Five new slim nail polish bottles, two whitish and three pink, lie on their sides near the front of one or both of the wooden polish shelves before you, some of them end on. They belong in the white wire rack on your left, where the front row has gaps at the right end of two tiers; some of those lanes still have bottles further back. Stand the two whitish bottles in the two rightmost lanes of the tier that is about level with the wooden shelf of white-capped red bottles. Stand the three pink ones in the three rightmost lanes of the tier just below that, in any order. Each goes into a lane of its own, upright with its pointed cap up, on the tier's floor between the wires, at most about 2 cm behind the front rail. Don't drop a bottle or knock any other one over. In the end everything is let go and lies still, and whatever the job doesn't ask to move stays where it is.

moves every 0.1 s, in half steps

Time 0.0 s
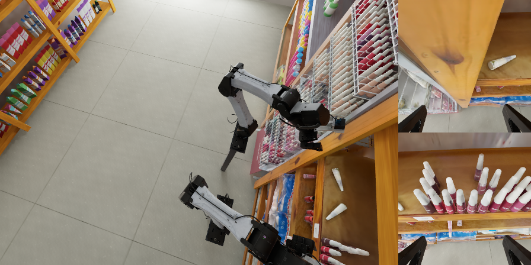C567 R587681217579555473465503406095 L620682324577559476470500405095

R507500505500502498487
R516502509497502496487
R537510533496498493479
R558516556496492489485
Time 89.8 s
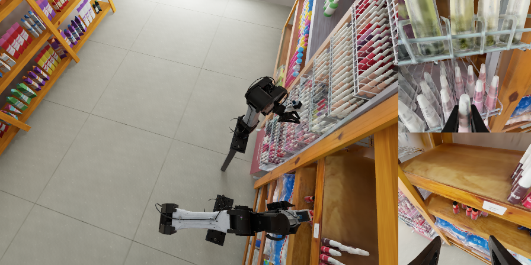C567 R590697255590542512512503401059 L631729367585518451450502414016

R494492493 L492510489495502503490
R497494495 L490514490493502506490
R497498496 L487516488491502508490
L487516488491502508490
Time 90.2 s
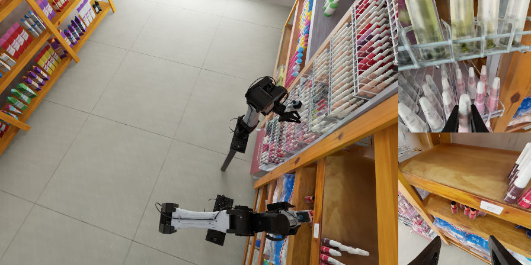C567 R589697254590542511511502401059 L631729367586517451450504414016

L487516488491502508490
L487516488491502508490
L489516488491502508490
L492512489493502506490
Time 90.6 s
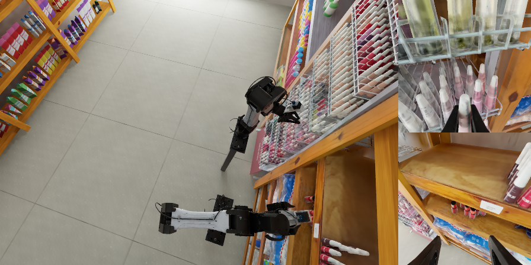C567 R589697254590542511511502401059 L630730366585518451450501413016

L494508493495502505490
L497504495
L497500496
L499496496
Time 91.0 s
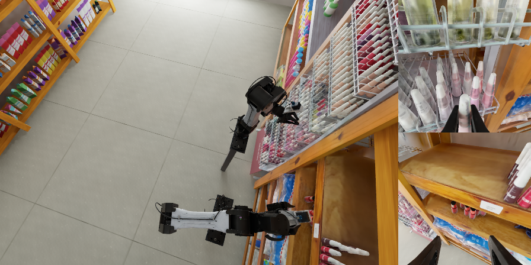C567 R589696254590542511511502401059 L630731366585519450450497414016

L500496498
L500494500
L500496500
L502496502
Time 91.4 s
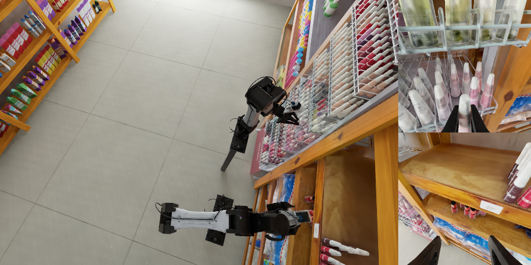C567 R589696254590542511511502401059 L629731365584519450449497414016

hold
hold
L510492510505490495490
L520486518507480493490
L525486511506480491490
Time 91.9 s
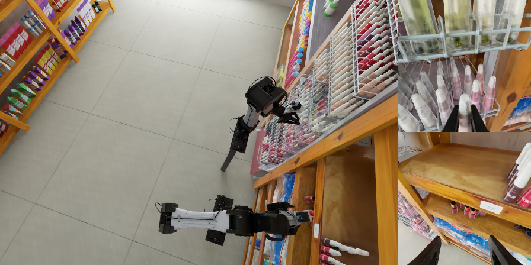C567 R589696254590542511511502401059 L630730365586517452451501413016

L527488505504482491490
L535490501500486492490
L541490502498486490490
L543496501496488493490
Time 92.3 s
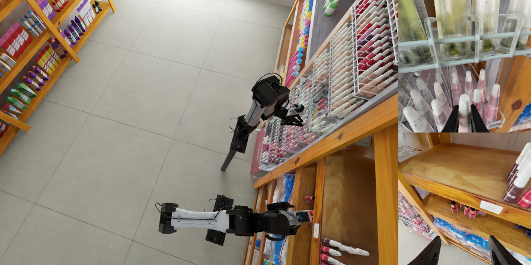C567 R589696254590542511511502401059 L635731363587516453453502412016

L543498501497490495490
L533498501495494497490
L523498502496496499490
L513498503499496496490
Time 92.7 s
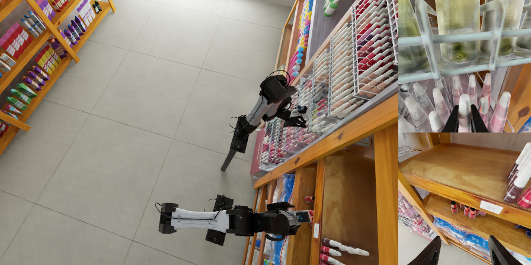C567 R589696254590542511511502401059 L639732362587515454453501412016

L511496506501494494490
L507514507500494500490
L506532507499494506490
L502536508500494510490
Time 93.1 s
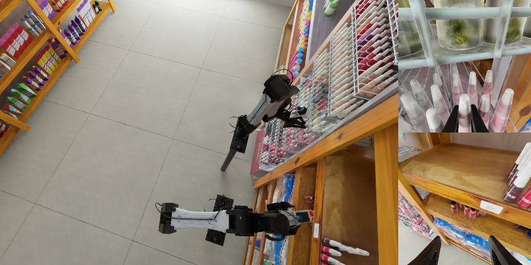C567 R589696254590542511511502401059 L639734362587516454453500412016

L501534506500496512490
L503518505501496506490
L504512507501496504490
L506508507
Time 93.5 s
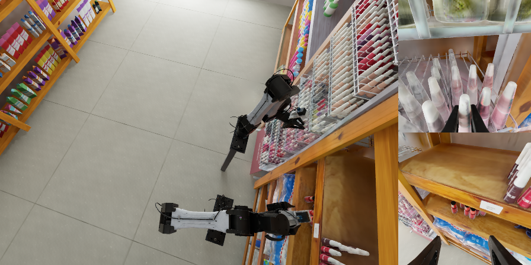C567 R589696254590542511511502401059 L639737362587518454453499412016

L506508507
L506506507
L504506507
L504506507
L504506507
L503504505
L503502505
L503502504
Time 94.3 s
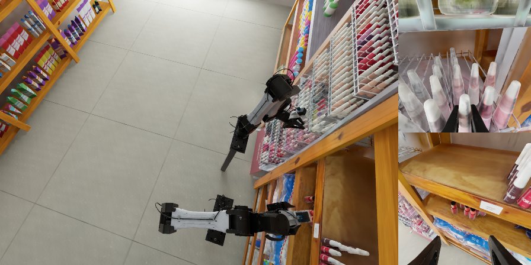C567 R589696254590542511511502401059 L639737362587519455454499411016

hold
hold
hold
hold
L498502500500500502514
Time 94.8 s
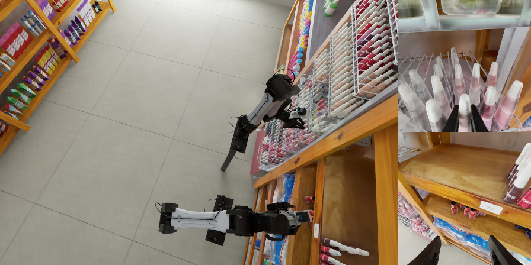C567 R589696254590542511511502401059 L639737362588519455455499411016

L498502498500500502507
L498502498500500502505
hold
L500496498
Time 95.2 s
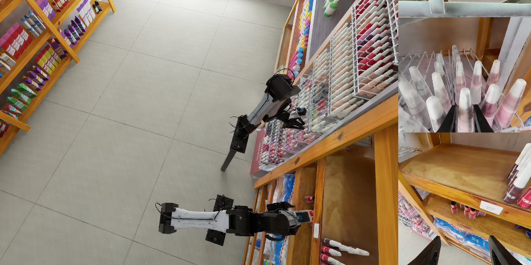C567 R589696254590542511511502401059 L639738363588520456456498410023

L500494498
L500494498
L499496496
hold
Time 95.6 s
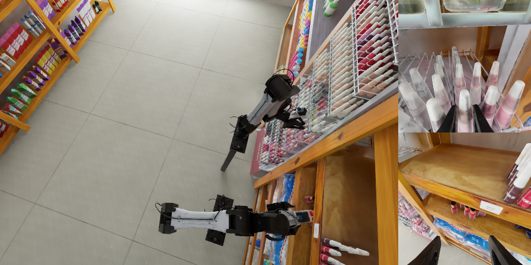C567 R589696254590542511511502401059 L639738363588520456455499411023

L491502496498504500500
L483502497496506503500
L465502501495508505500
L450502504492508510500
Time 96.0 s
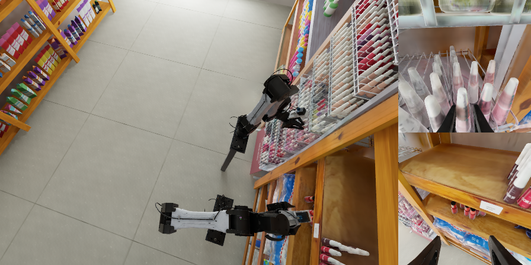C567 R589696254590542511511502401059 L637737363587520455454499411023

L434500505488508513525
L424500499483510516525
L427490503484508511517
L430482506487508507500
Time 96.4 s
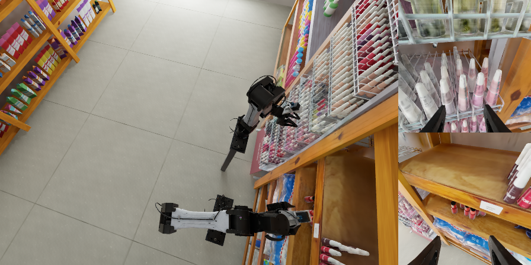C567 R589696254590542511511502401059 L628732368588520456455499411049

L451478512492504502500
L473474518498502498500
L487486507
L492494502494504501500
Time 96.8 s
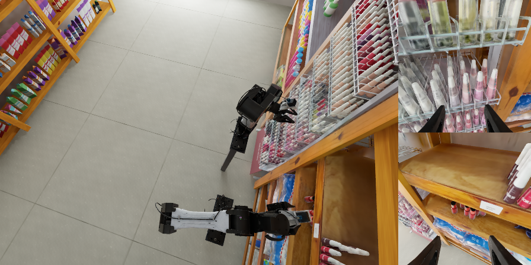C567 R589696254590542511511502401059 L624729371588520457456502410050

L493500495494504501500
L496498499494504499500
L498494500
L498494500
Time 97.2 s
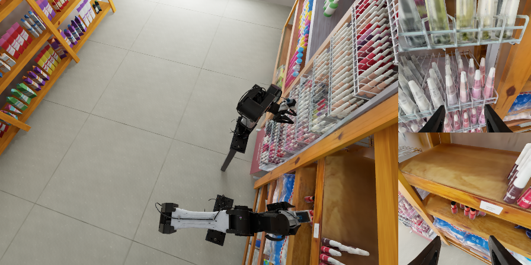C567 R589696254590542511511502401059 L624729370588520456455500411050

L498494500
L500496502
hold
hold
